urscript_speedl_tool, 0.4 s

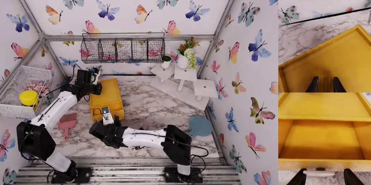R -166 711 373, -21 49 84, 96 -4 27, 57. L -251 657 565, 18 69 70, 97 0 -25, 21. Camera 893, 0 78 62, 100 0 0

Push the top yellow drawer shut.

speedl(in_tool([0.029, 0.000, 0.058, 0.00, -0.01, 0.00]), a=5) # right
rq_move(83) # right
speedl(in_tool([0.000, 0.000, 0.000, 0.00, 0.00, 0.00]), a=5) # left
rq_move(196) # left
